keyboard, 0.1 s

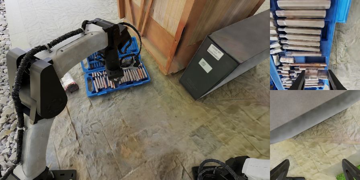R 480 260 241, -2 89 46, 100 0 3, 94. L -86 490 350, 1 100 -1, 32 -1 -95, 39. Camera 561, 1 86 50, 100 -1 0

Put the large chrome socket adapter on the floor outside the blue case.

L> a8 r6 s8 x11
